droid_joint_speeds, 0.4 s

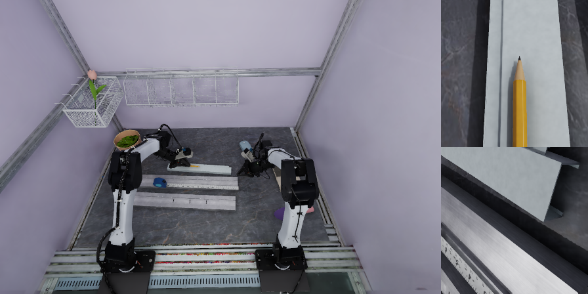R joints 3 113 74 -45 -49 -3, 364 -157 66, 3 75 -66, 14 -65 -74, 0. L joints -10 137 107 -54 46 85, 448 109 32, -4 -72 -69, -100 9 -3, 6. Camera -123 -58 877, 63 -1 -77, -1 -100 0

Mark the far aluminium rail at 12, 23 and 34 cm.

[0.00, 0.00, 0.00, 0.00, 0.00, 0.00, 1.00, 0.00, -0.09, 0.04, -0.03, -0.03, 0.00, 1.00]
